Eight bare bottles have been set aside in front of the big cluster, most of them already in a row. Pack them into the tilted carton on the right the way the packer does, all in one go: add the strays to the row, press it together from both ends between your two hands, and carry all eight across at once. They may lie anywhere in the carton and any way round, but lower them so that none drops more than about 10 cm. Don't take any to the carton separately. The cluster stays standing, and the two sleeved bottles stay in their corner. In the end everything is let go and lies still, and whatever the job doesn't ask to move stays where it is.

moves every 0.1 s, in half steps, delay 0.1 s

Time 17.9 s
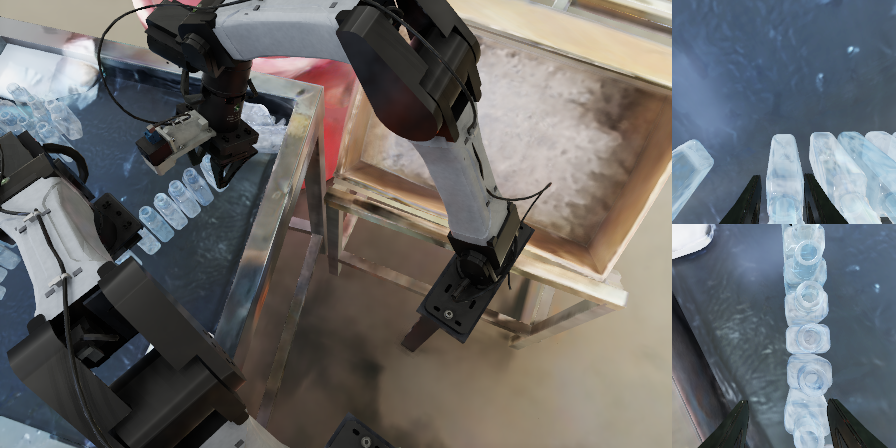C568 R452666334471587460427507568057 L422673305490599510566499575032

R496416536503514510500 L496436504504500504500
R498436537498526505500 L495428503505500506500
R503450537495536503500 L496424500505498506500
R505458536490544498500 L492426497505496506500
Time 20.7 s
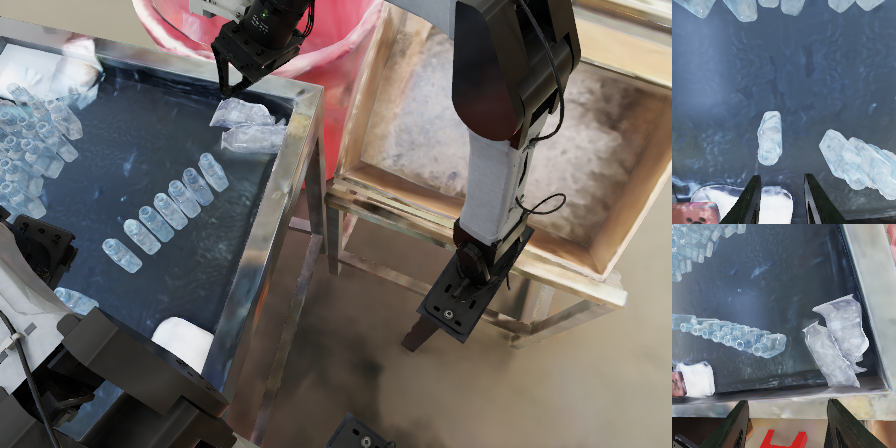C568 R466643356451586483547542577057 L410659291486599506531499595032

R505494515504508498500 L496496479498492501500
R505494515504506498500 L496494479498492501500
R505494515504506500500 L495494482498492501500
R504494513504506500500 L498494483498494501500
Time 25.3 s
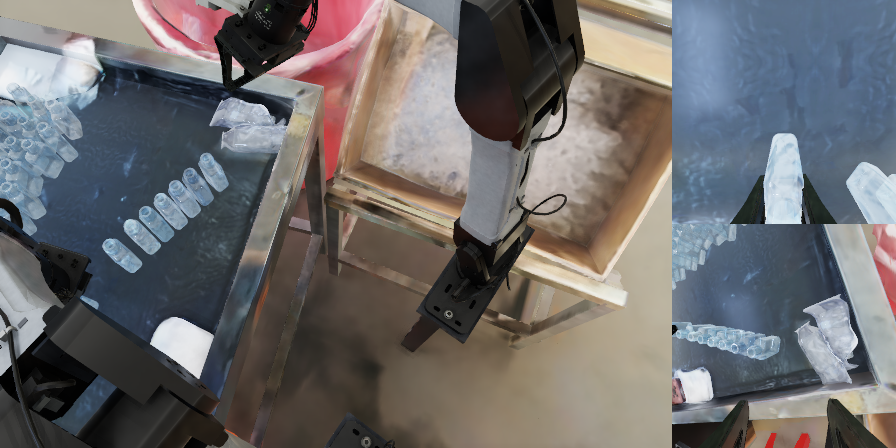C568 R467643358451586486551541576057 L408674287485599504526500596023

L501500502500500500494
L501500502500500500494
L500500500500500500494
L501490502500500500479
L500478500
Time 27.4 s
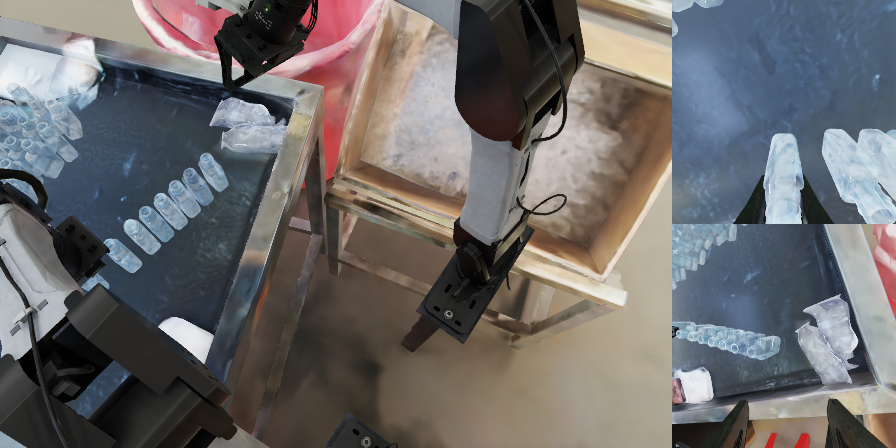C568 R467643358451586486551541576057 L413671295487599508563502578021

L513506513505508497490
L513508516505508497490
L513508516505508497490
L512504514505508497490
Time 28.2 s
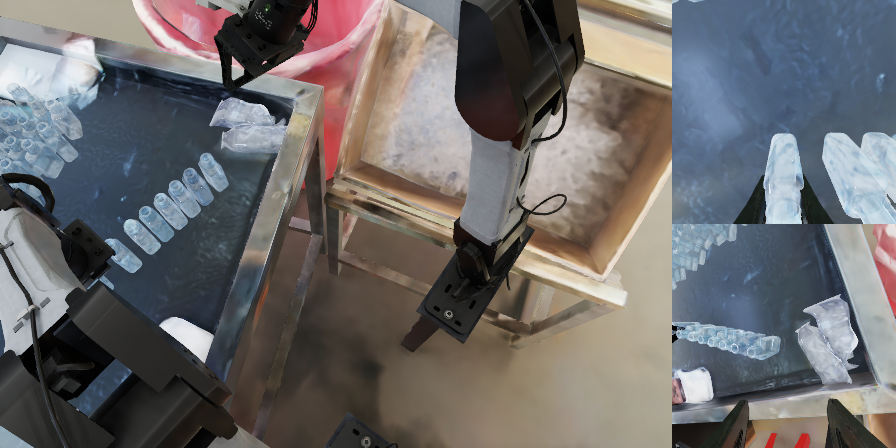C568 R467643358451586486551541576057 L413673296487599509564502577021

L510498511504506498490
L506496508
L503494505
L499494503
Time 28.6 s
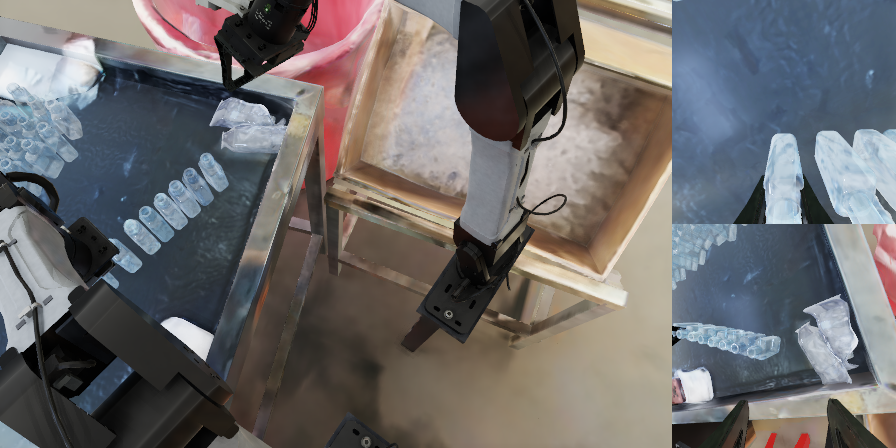C568 R467643358451586486551541576057 L415674297488599510566500575021

L498496501
L498496501
L498496501
L498496501
L498496501
L498496501
L498496501
L498496501
L498496501
L498498501
L497500499
L497500499500500500514
L499502498500500500512
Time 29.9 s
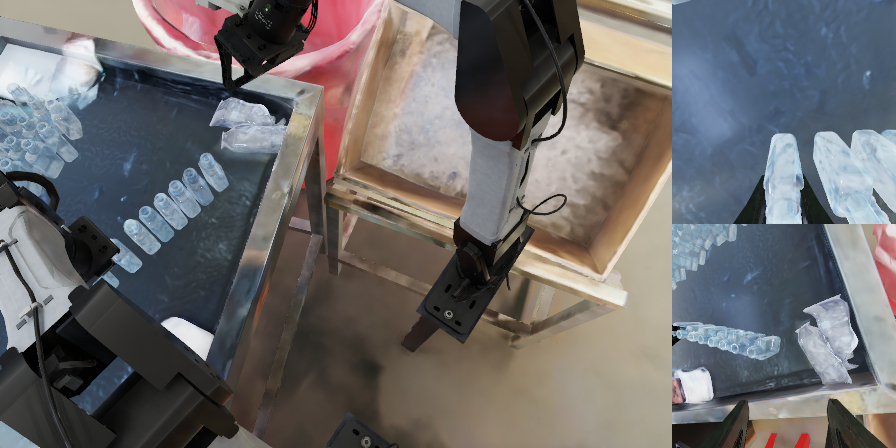C568 R467643358451586486551541576057 L415674298488599511566500575021

L499502498500500500509
hold
hold
hold
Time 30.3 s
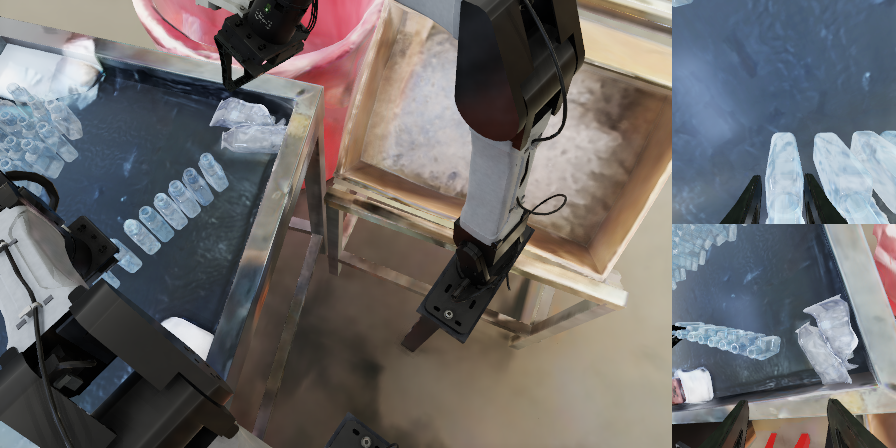C568 R467643358451586486551541576057 L415674298488599511566500575032

R497506499499500498460 L503492496
R496510496499500498460 L503484496
R491522491498500496463 L503462496
R489534487497500495481 L504438496
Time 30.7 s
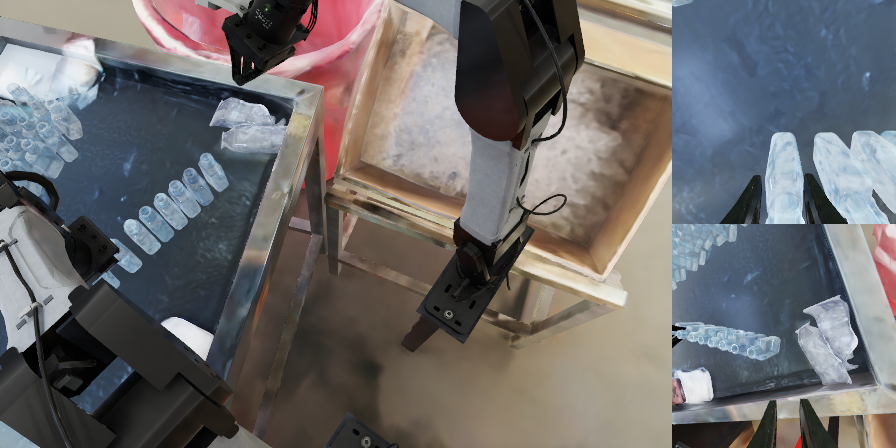C568 R467643358451586487551541576011 L415674297489599510566500575032

R487554478495502489500 L496412500
R486576467492500484500 L485392505508500507500
R488598459489502479500 L476400496513500504500
R490614458487502475500 L471418488516502501500
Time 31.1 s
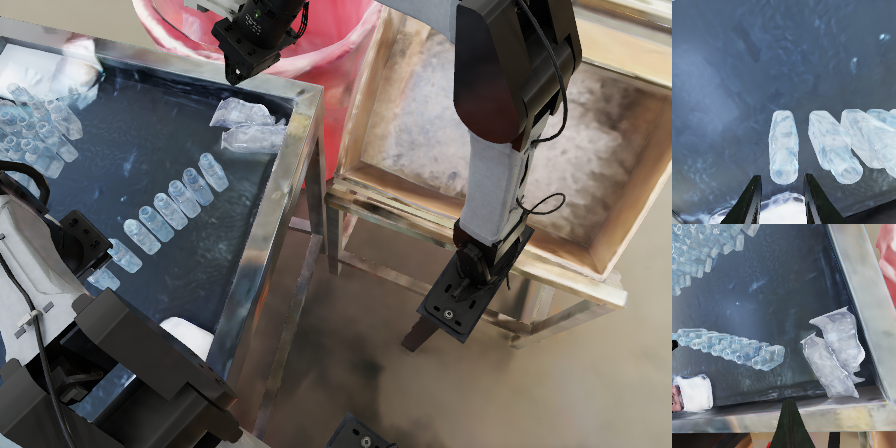C568 R463643358448585488549540577000 L417666296492599508566500575032

R493622459486504471500 L464452473521502492500
R493622459487504471500 L458474465525504487500
R495614462488504472500 L461498471529506483500
R499610462489504474500 L470516479529510478500
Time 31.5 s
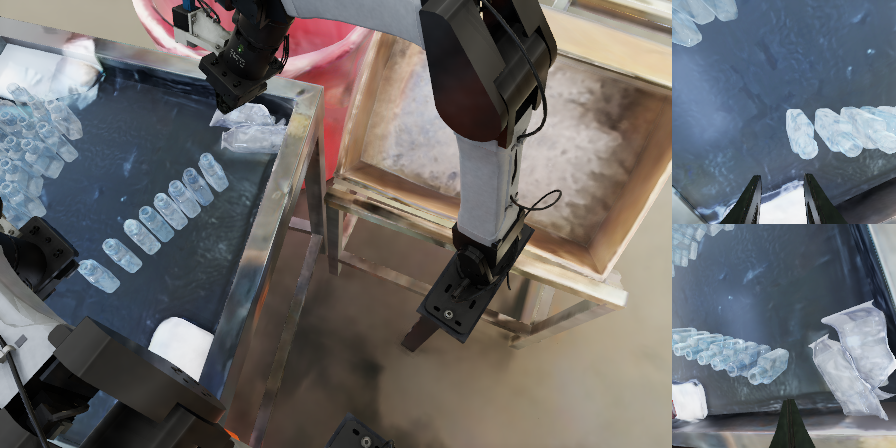C568 R458655352453587485550540577000 L411658291495598518566490575032

R504604467491504478500 L484538495530512476469
R506600468491504478500 L491560504529512474469
R512590471492504479500 L502566513524510477491
R514580475495504480500 L512564514519508479500
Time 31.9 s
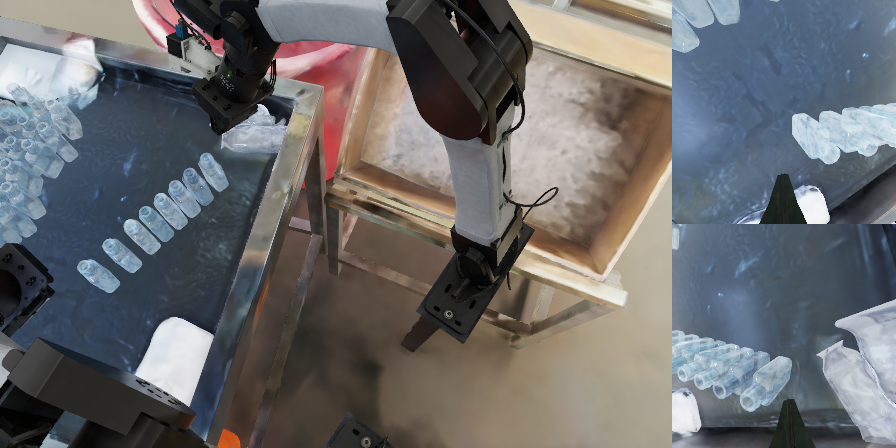C568 R454663349456588484552540576000 L407662289504595531566474570000

R517572476495502480500 L515558512513506482500
R519566479495502482500 L513544507510504484500
R521564480494502483500 L511540504505502488500
R521564480494502483500 L508540503504500489500
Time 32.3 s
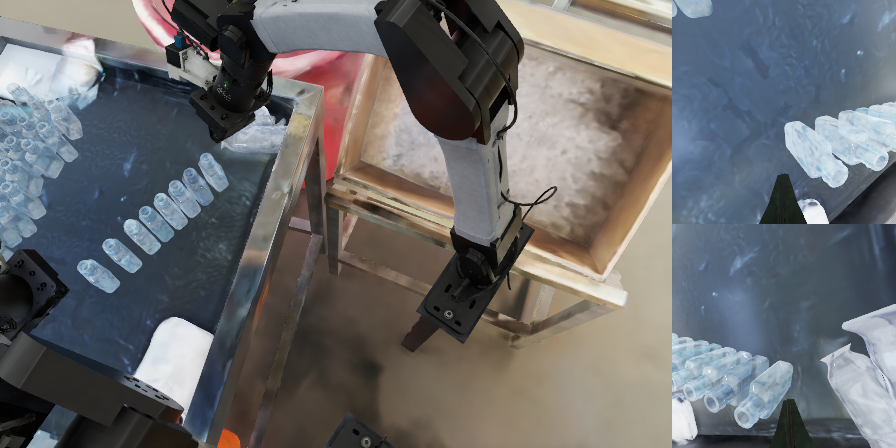C568 R454666348456589484553539575000 L408668291510592537567466566000

R521562480494502483500 L509540500502498490500
R521562478494502483500 L510540502502498490500
R521562478494500483500 L510538502500498491500
R521562478494500483500 L512538501499498489500
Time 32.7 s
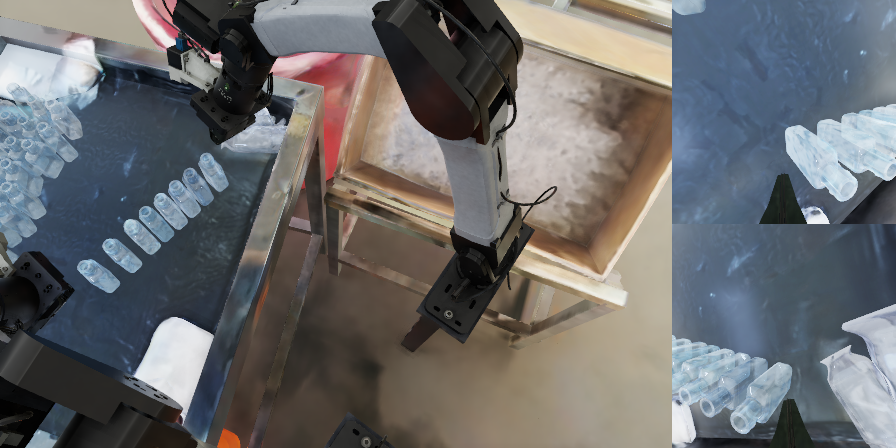C568 R453667348456588484553540575000 L409671292510592538567465565000

R521562478494500483500 L513538503499498489500
R522560478494500483500 L510536502499498489500
R522558478494500483500 L509530500499498489500
R523556479495500482500 L509526500500498491500
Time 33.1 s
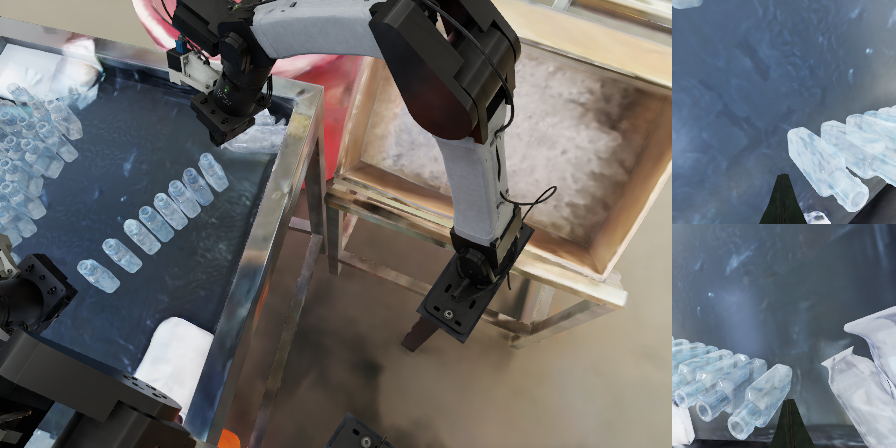C568 R453668348456589484553540575000 L409673292510592538567465565000

R521556480495500482500 L509524500500498491500
R521556480495500482500 L509522500500498491500
R519546484495502485500 L507520501500498491500
R512526492498502492500 L506520499500498491500
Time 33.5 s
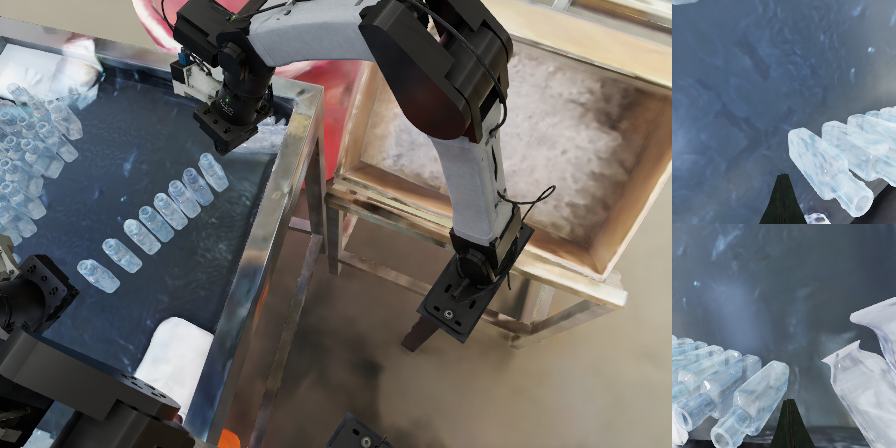C568 R455673346461590482555538575000 L409674292511592538567465565000

R504508500 L504514500499498494500
R500500500 L503504501
hold
hold
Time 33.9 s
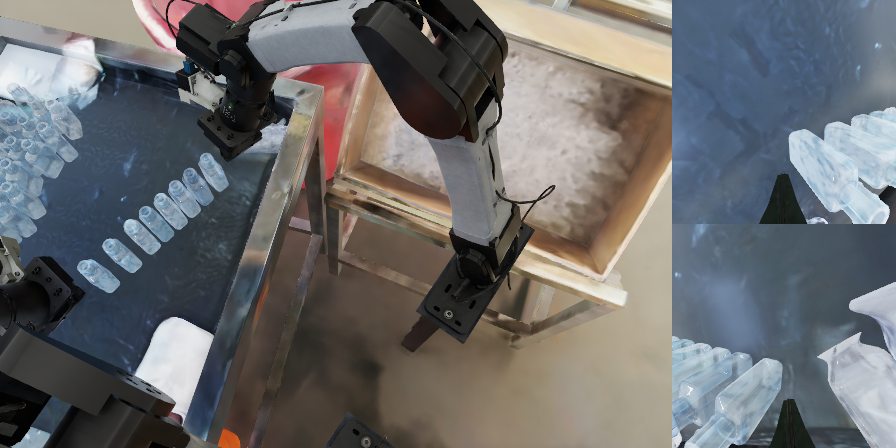C568 R456676346463591482556537574000 L410676292514591538566463566000

hold
R496496500 L494498510
R493492499 L487498522
R488494495 L489498528
R485496492 L500496531
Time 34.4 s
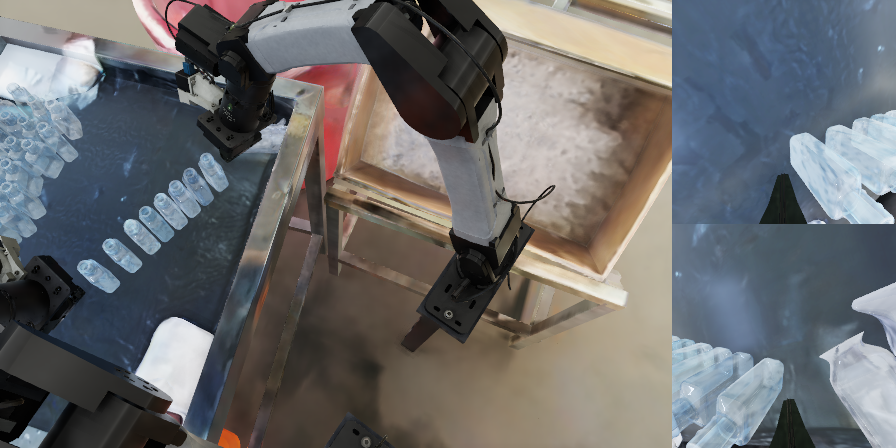C568 R456676345463591482556537574000 L409677293515591538565462566000

R481496489 L508492530
R479496490 L509492527
R477496489 L508492525
R475494490 L512492523
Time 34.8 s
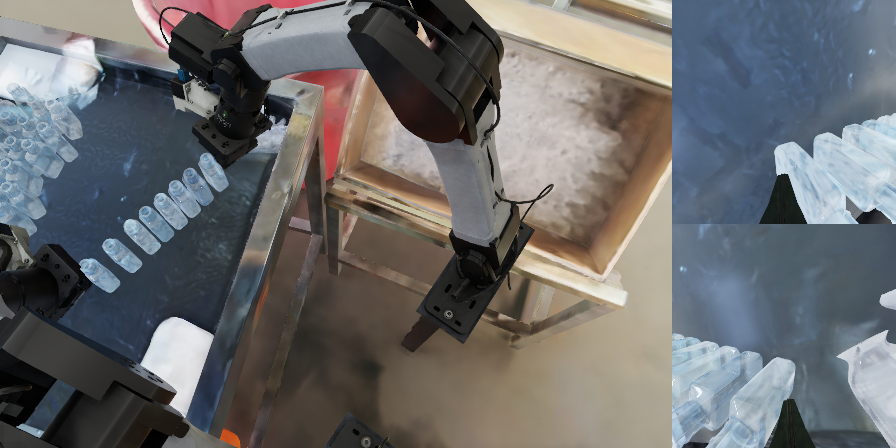C568 R454676342464591482556537574000 L411677297516591537565462566000

R472492489 L513492522
R470490490 L515490521
R469488491 L513488522
R465486493 L513486522503500505500
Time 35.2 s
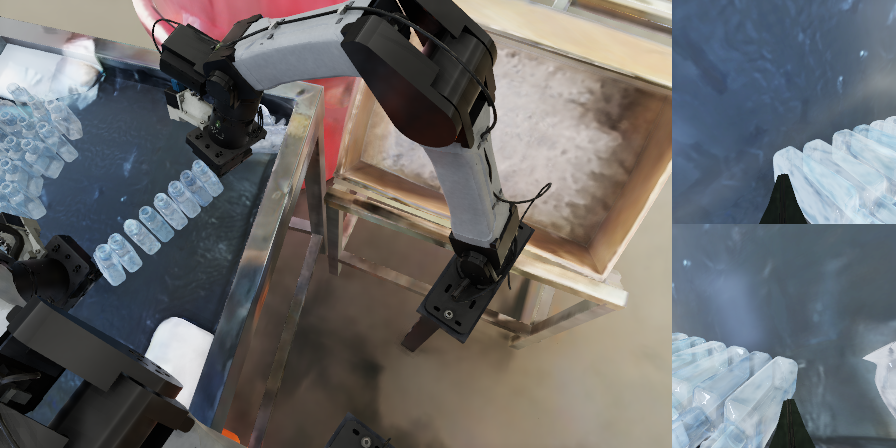C568 R453677339465592481556537574000 L414678300516591537564462566000

R463484494503502505500 L513482522503500505500
R461482493501502506500 L513480522504500507500
R463482494501502506500 L510478520502500508500
R466482495501500506500 L509474518502500508500
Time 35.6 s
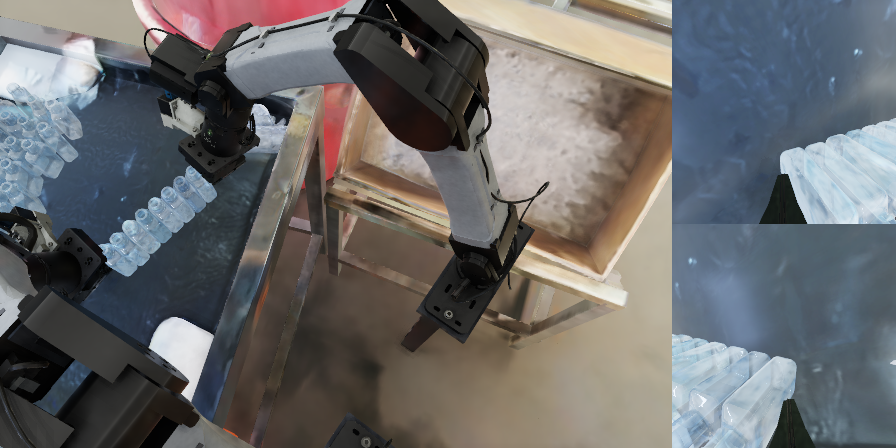C568 R451678336466592482557536574000 L416680302517591537564461567000

R468478494500498509500 L509470518504500507500
R470476493500498509500 L509468518506502508500
R472460494499498512500 L510450520506504508500
R475444495499498512500 L513434521509506509500
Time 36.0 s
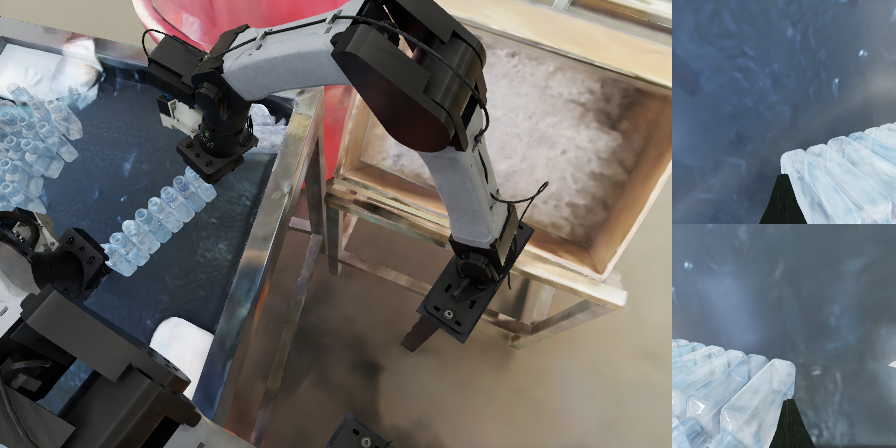C568 R450678337467593484559534574000 L416680302516592536563463568000

R478422496502498513500 L512412523510506511500
R480402496504500516500 L512394528513506513500
R477382498505500522500 L506382530514508515500
R473368500506500526500 L502376535517508516500
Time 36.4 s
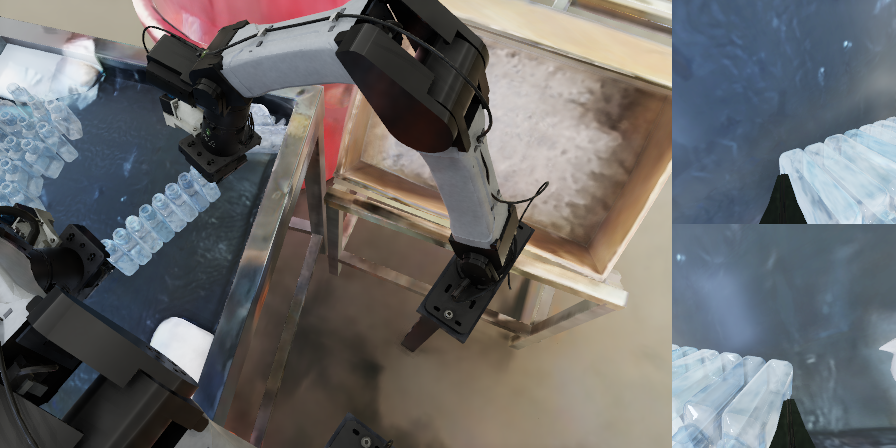C568 R452677336470594484561532573000 L419677302517592535563463568000

R473366500505500527500 L503378532518508518500
R478370500504500525500 L507382532517508516500
R479390499503498523500 L508400530516508514500
R478408500503498523500 L506416530516508514500
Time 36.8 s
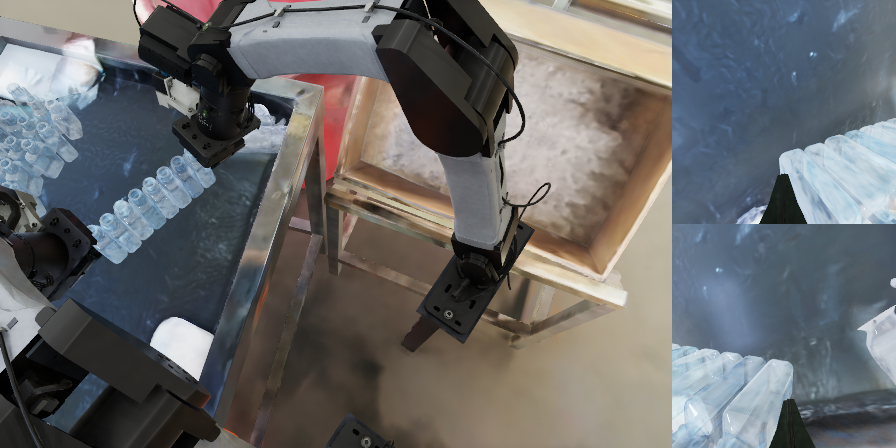C568 R453664337467593487560532573000 L418664303514592537565464567000

R479430497501498520500 L509438527513508512500
R479442497500498518500 L511450526512508510500
R479444495500498518500 L511450526512506510500
R479444495498498519500 L510450524512506510500
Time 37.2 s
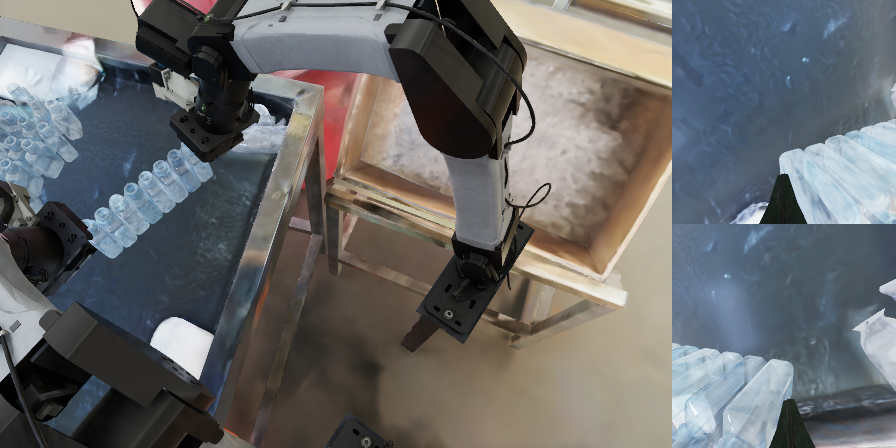C568 R453661337465593489560531574000 L418662304512592538566464566000

R479444493498498519500 L512450523511506508500
R479444493498498519500 L511450521511506508500
R479444493498498519500 L512450523513506507500
R479444493498496519500 L509454522513506507500
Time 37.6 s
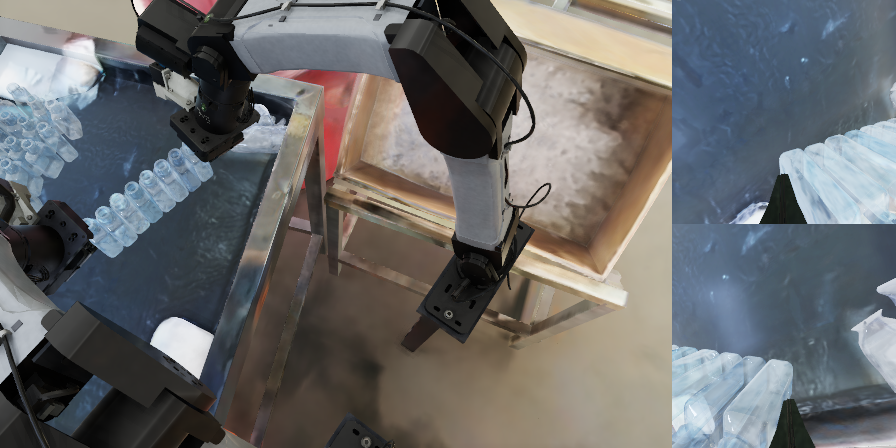C568 R453661338465593490561531573000 L418661304511592538567465566000

R478448491497496517500 L510466520511506504500
R479462490496496513500 L510482515507506501500
R482476487494496510500 L513498512505504497500
R487486484492494506500 L514504511503504496500
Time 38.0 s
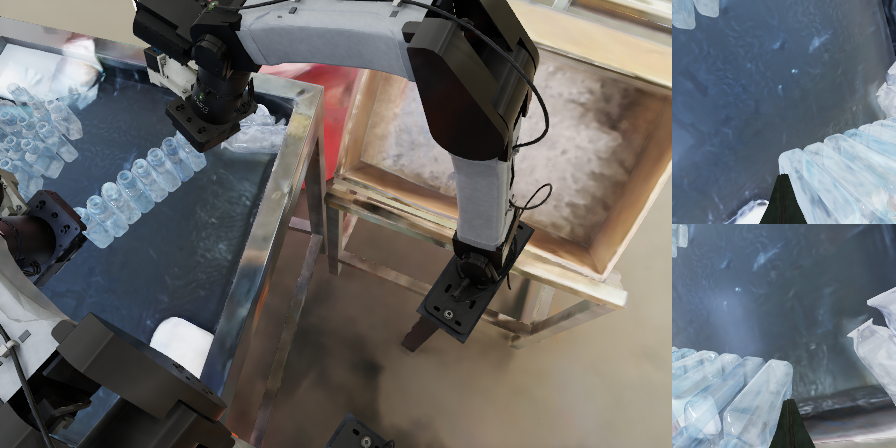C568 R452656339461592492560532574000 L418655305507591541569466564000

R489488483492494506500 L513506509502504495500
R489490483494496505500 L513504509502504495500
R491492482494494505500 L513504509503504496500
R491492482496494504500 L513504512504504496500
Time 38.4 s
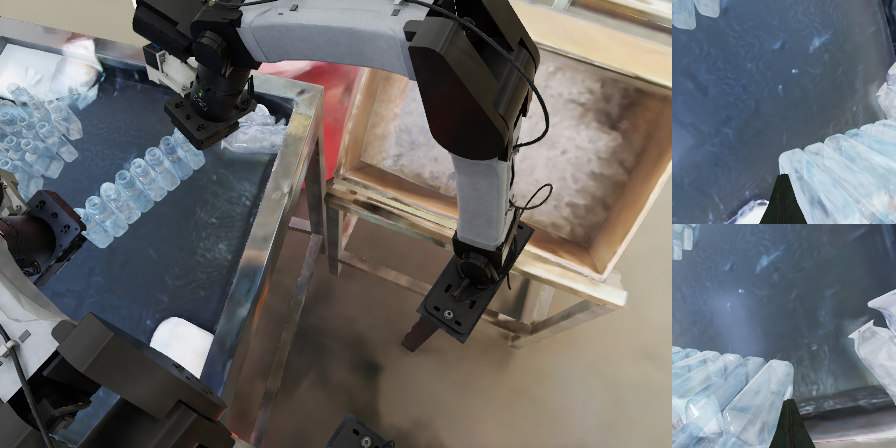C568 R451655339460591491559533573000 L418655305507591541569466564000

R491492482496496504500 L513504509503504496500
R492492484496496504500 L513504509502504495500
R492494484496496504500 L513504509502504495500
R492494484495496503500 L512504510504504496500
R492496484495496503500 L513504512504504496500
R491496482495496503500 L513504509504504496500
R491494482495496503500 L513504509502504495500
R492496484495496503500 L513504509502504495500
R492496484495496503500 L513504512504504496500
R492496484495496503500 L513504512504504496500
R491496482495494503500 L513504509504504494500
R499494489496496504500 L522502518504504496500
R509490496496496504500 L530500525505506497500
R532484511499498507500 L553492543506506499500
R552484519500498509500 L573488555508508498500
R549498509498494505500 L567494545507506496500
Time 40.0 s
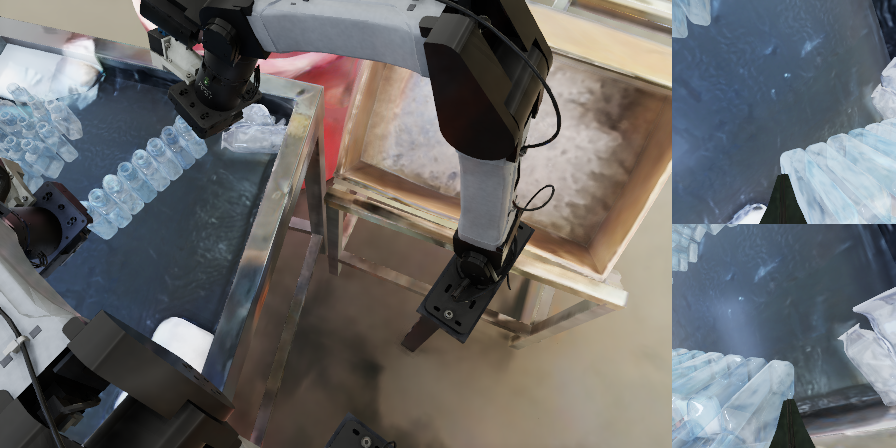C568 R454651343456590494561534572000 L420653309505591542571467562000

R551508508497492504500 L570496545507506496500
R555516506496492502500 L573496546507504496500
R559518506496492502500 L574494550507506496500
R563512509499492503500 L578490553508506498500
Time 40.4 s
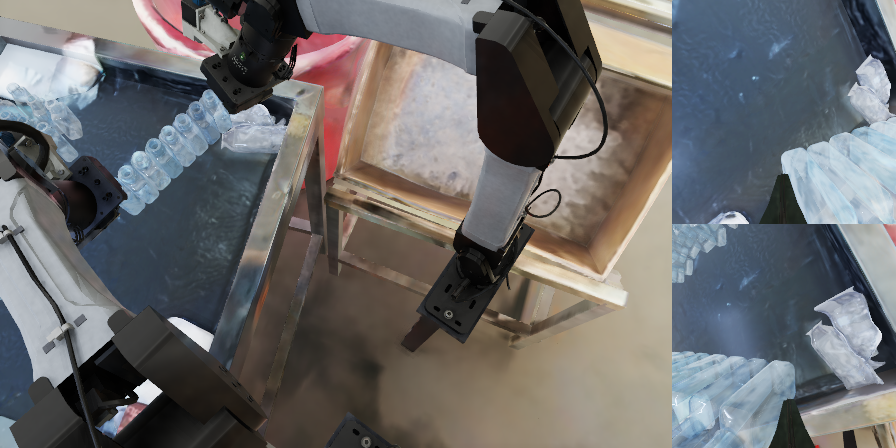C568 R463647350453588500562533571000 L429651316504590544574468559000

R564512508500490504500 L578488553511506499500
R558516504498490505500 L573492548511506499500
R558516504498490505500 L574492550511506499500
R563518504498490505500 L577494551509506500500
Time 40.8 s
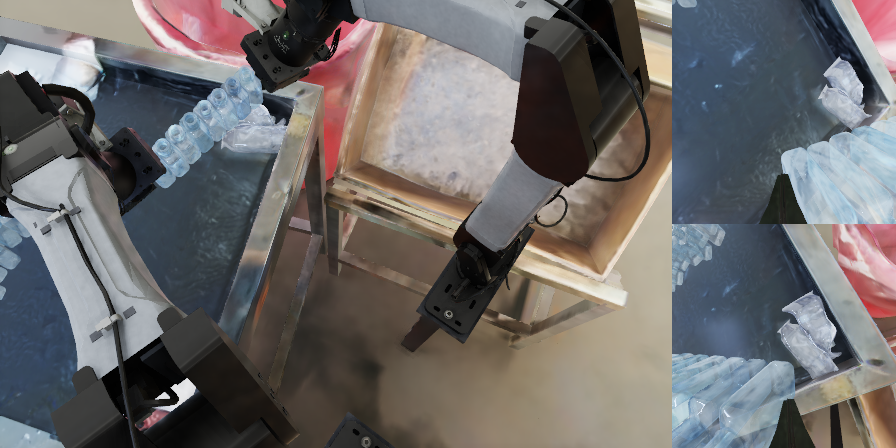C568 R473644357450586506563532570000 L438648324502588548577468555000

R553522498497490504500 L567496545508506498500
R555524497498490505500 L569496544509506500500
R557524498497490508500 L570496545513506503500
R546528490494490505500 L561500537510506502500
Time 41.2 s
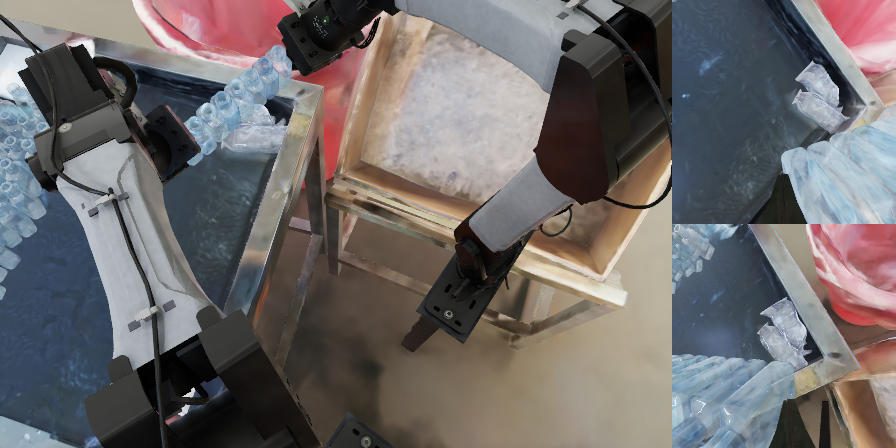C568 R483641363447584513564530570000 L447646331501586552580468552000

R547530492496490504500 L564500537510508502500
R553532494496490506500 L566500543511508504500
R568536497497492508500 L578502548512510505500
R568536497499492507500 L582502548512510505500
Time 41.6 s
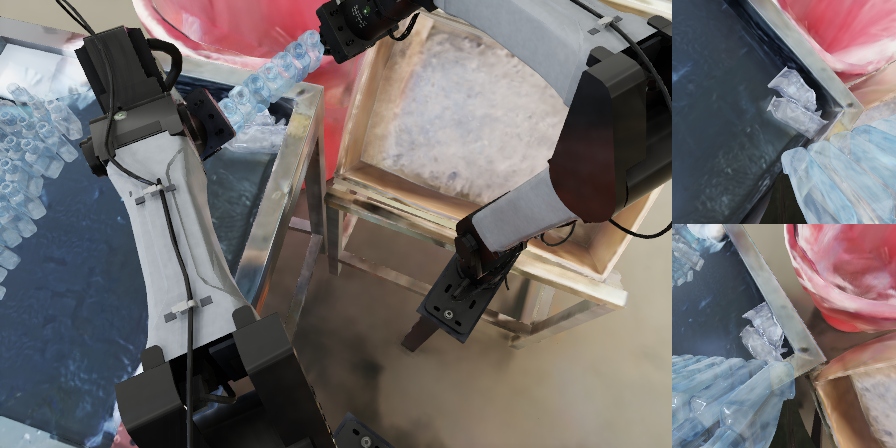C568 R495639369444580521566528569000 L458644339499582557584469545000

R563540491498492510500 L577508542513510504500
R560544490498492510500 L574510541514510506500
R559552484496492511500 L574518537512510505500
R558558482496494509500 L573520533512510505500
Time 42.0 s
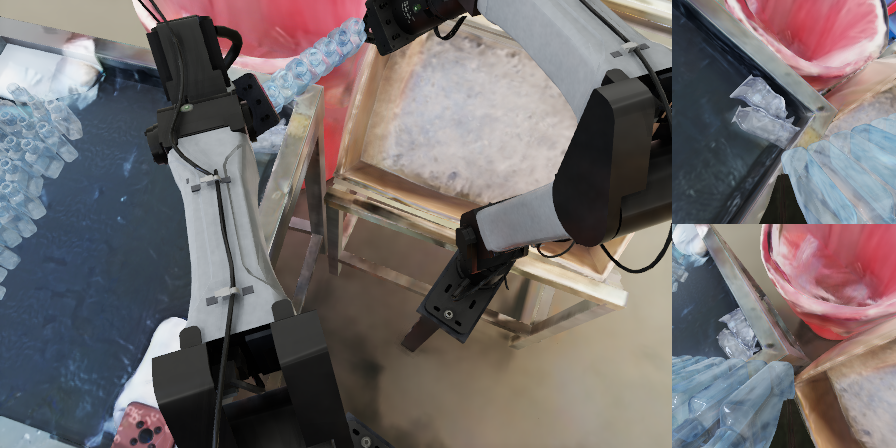C568 R509639375442575531569525568000 L470644347499578563588470538000

R555564477496494509500 L572528531512512505500
R556570474496494509500 L571532529512512505500
R556578469494496510500 L569540526509514504500
R555584466494498510500 L570550523509514504500
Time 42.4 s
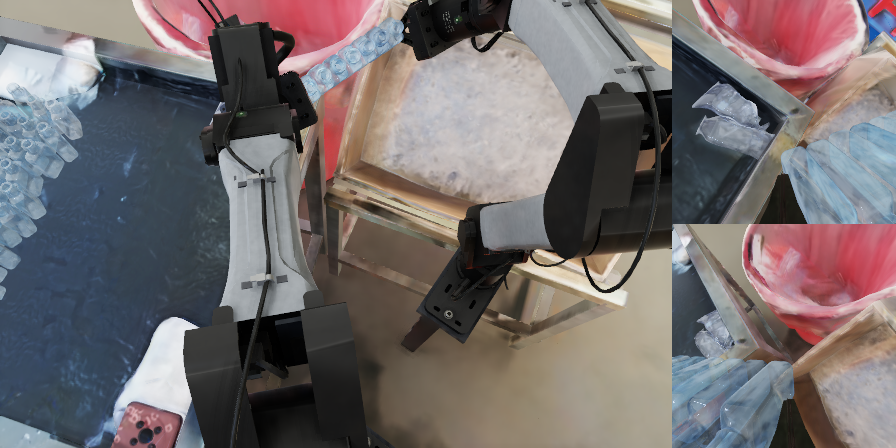C568 R522642378441571540572523566000 L481647352500573569591472530000

R552590461494500510500 L569564521506516504500
R550592457492500511500 L569578517502516504500
R525576456488496508500 L547574510496512502500
R522578455488496508500 L546586506494512501500
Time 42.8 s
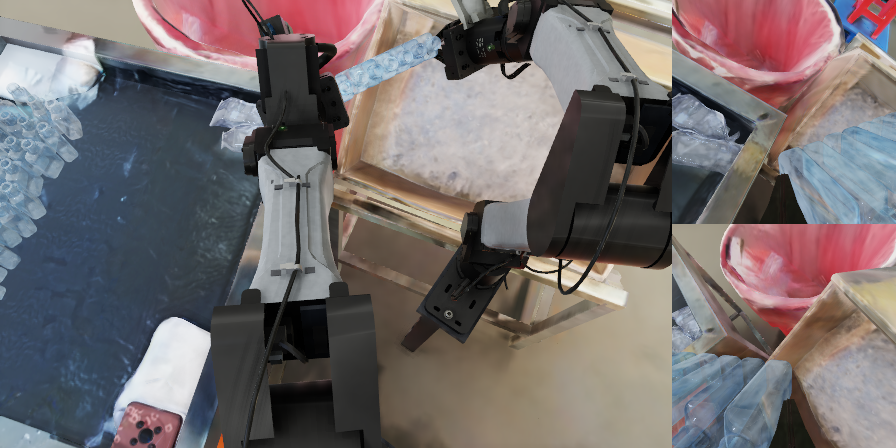C568 R534650378443567547576521561000 L491650356504567574594472521000

R527586455489498510500 L551592508496514502500
R521582453487500511500 L547588503494514501500
R521590449483500511500 L547598499490516503500
R524598450484502513500 L550598502495518503500
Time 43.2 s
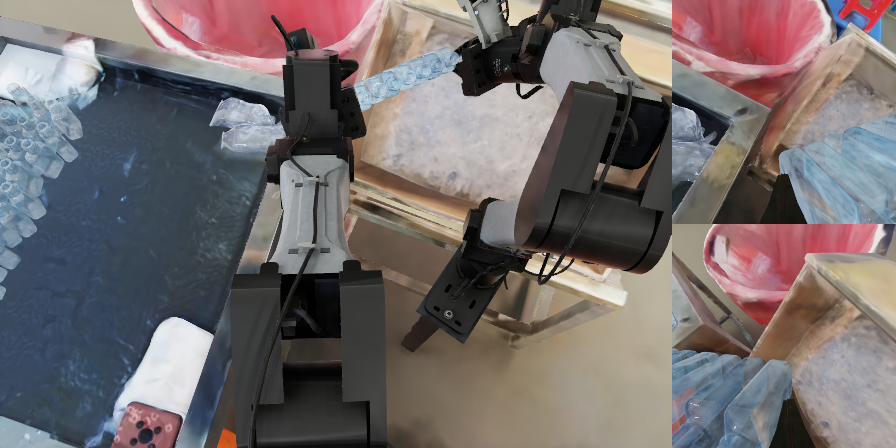C568 R541655377445566552579519559000 L497656358507565575595472516000

R520594450481502512500 L547590501495518503500
R519602444479506511500 L549600495489520501500
R522602442480508510500 L551600499491522500500
R518600442479508511500 L548592498491520500500
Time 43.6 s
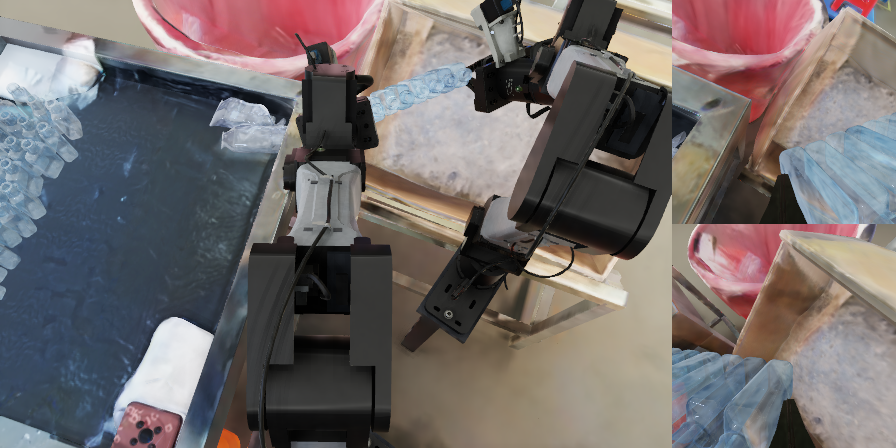C568 R549663376448563557582518554000 L503664360512565575596473509000

R518604437477508512500 L548600494489522501500
R520608436477510512500 L552600496491524500500
R512600436477510512500 L545592495491522500500
R511602432474512511500 L546596497489524501500
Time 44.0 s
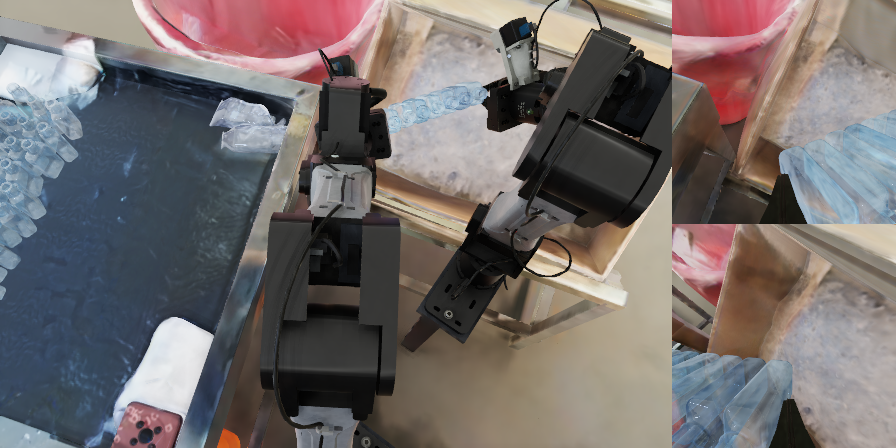C568 R557672374453564561586518547000 L511674361519566572596472500000

R514604430472516512500 L549590504489526501500
R506596432471512513500 L540572509494522501500
R503598427471516513500 L539564516496522502500
R507604425471518513500 L542562521496524500500
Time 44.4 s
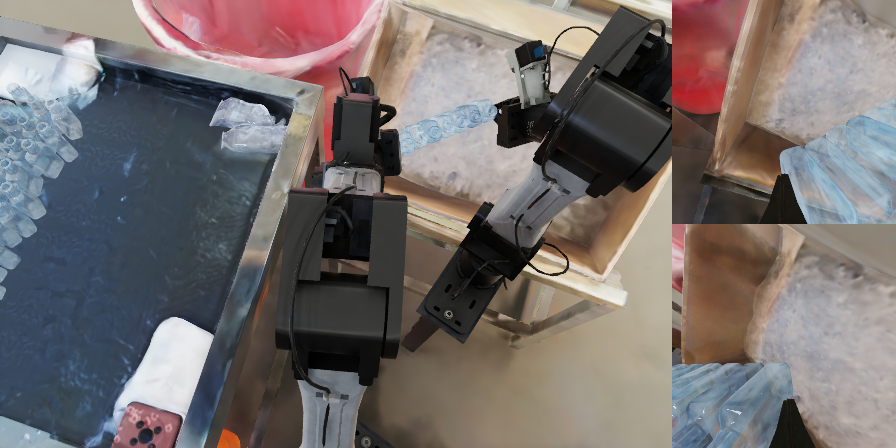C568 R564679372458565564590519540000 L517686360526571566596471492000

R512614418465526515500 L549570527494528501500
R510616412463526516500 L550578520492530502500
R505612412462528514500 L551580517492532502500
R503610411462528514500 L550578515492532502500
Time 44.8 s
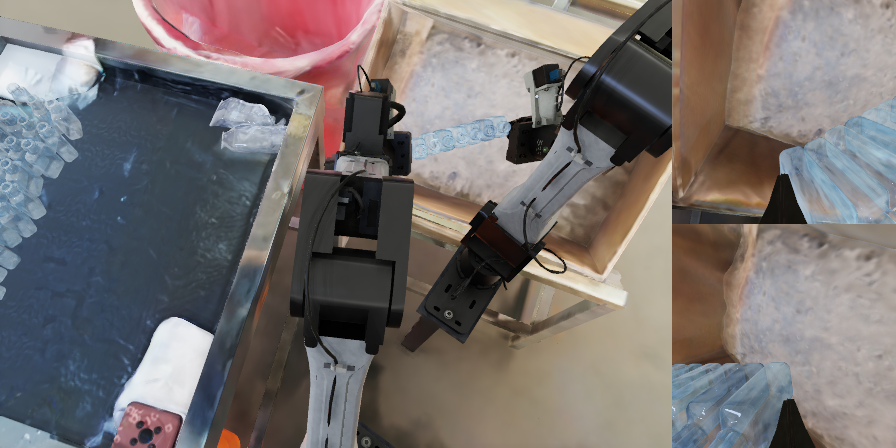C568 R574690369467566568594520527000 L526695363536573558593470480000

R494608409462528517500 L549576513492532502500
R492606408463530521500 L548576512495532503500
R489600407464530522500 L546576511495532503500
R485596407467530523500 L544576507495532503500
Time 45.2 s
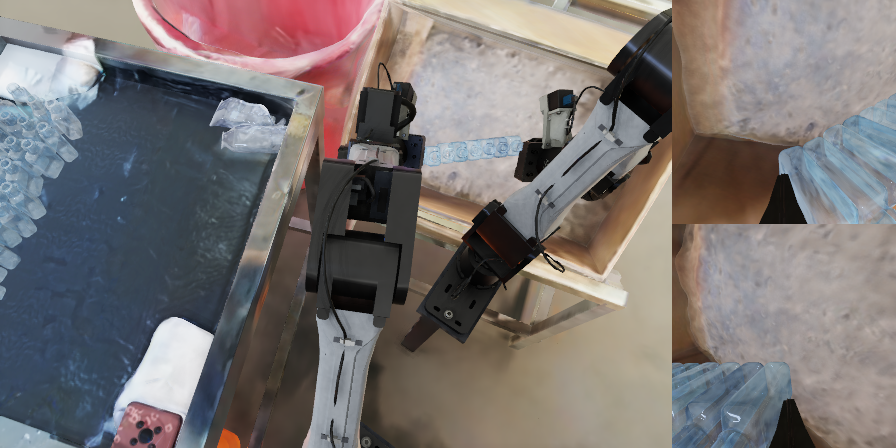C568 R582700365477569569597521512000 L534703366544576548589469467000

R479592410469530522500 L540576504496530502500
R477588413471528523500 L538578501497530504500
R469584415470528524500 L536580495496528504500
R467578420472526525500 L532580493496526504500
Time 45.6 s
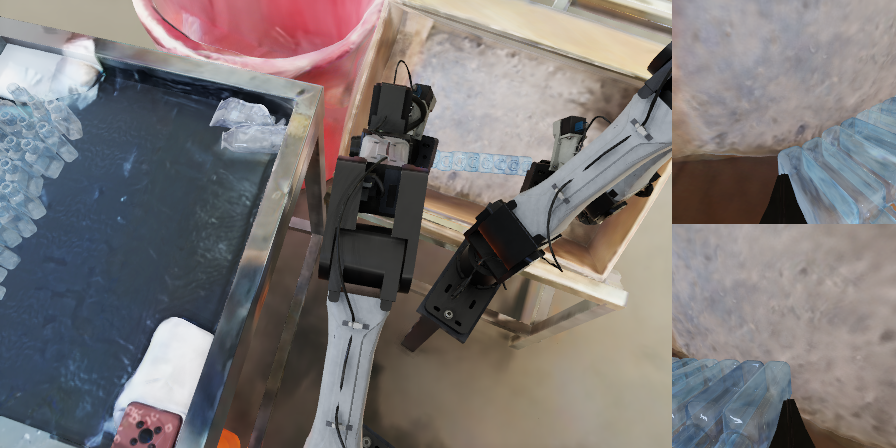C568 R588708360485570569598522499000 L541709368550576541584468456000

R465568426475524522500 L525574492497520504500
R465562430477522521500 L517568489497516504500
R471550434477520516500 L492562493498508510500
R478544433475518513500 L470558499498500514500
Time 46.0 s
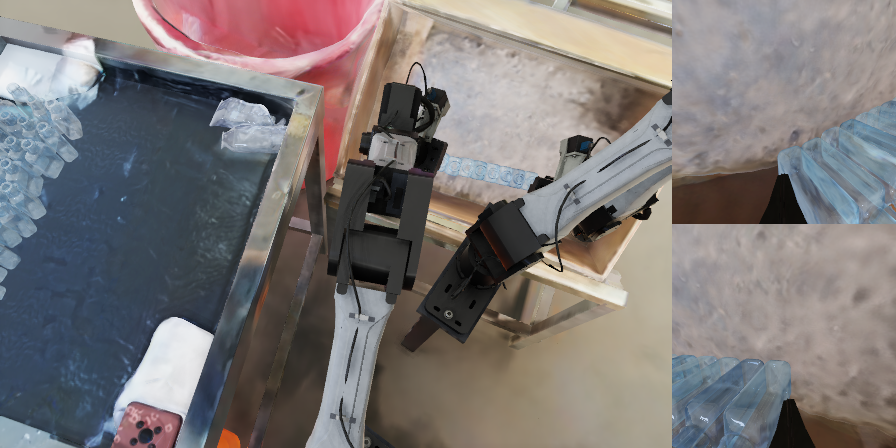C568 R593714355492572569597523488000 L547714370554576535579469447000

R495536431473520505500 L444554508502492521500
R509536428470522499500 L420554518505484527500
R515536428469522496500 L403556524504478530500
R519534430469520491500 L391556528505474533500
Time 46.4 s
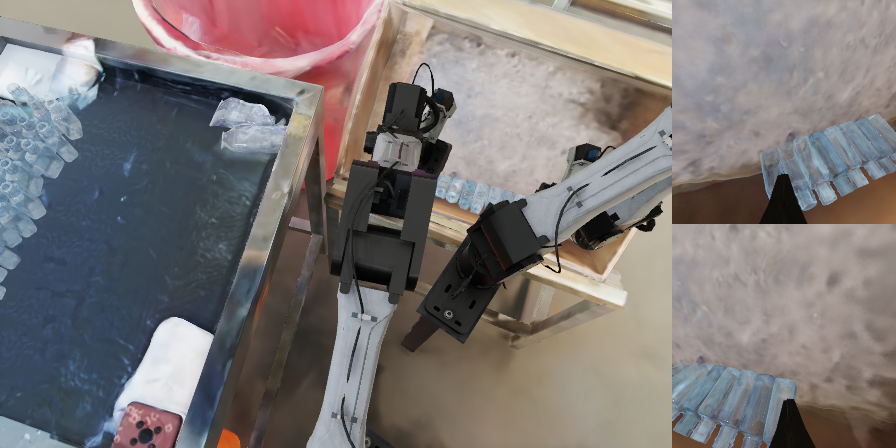C568 R596716351497573568595523480000 L548714370554577535577471443000

R511522436470516493500 L398542524505476531500
R502510441471514496500 L399530522504476530500
R491496446473510500500 L405514516502478526500
R479490445474510502500 L408498513500480522500
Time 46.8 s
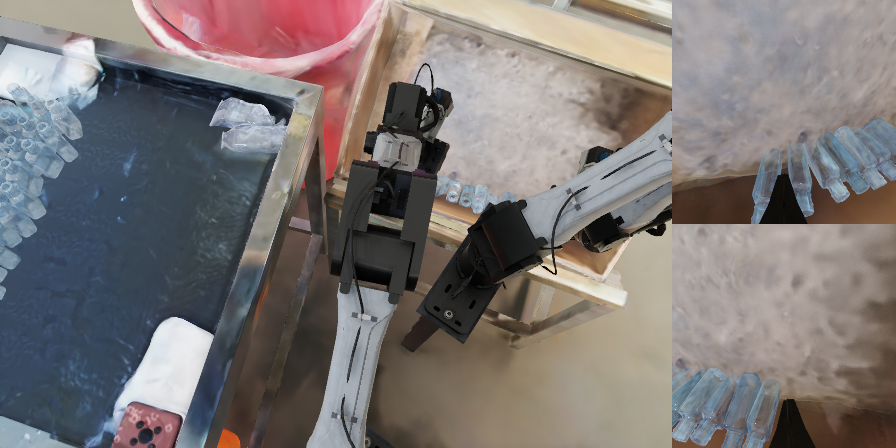C568 R601714349504574567595517475000 L546715371550578537579476444000

R473490446475508504500 L410482512502480521500
R470492445474508506500 L412466517504480521500
R469494444474508506500 L413462519504480521500
R470492445476508505500 L413466519503480519500
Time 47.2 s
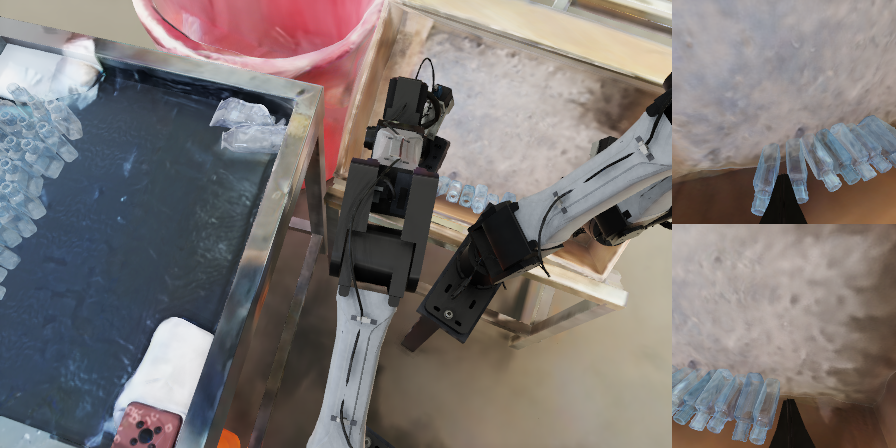C568 R602706349505575566595516475000 L546710370549579537580477444000

R470494445476508505500 L412472517503480519500
R469498446476508505500 L412478513501480520500
R470500448476508505540 L411478511501480520540
R468500449477508507540 L412476513503480519540
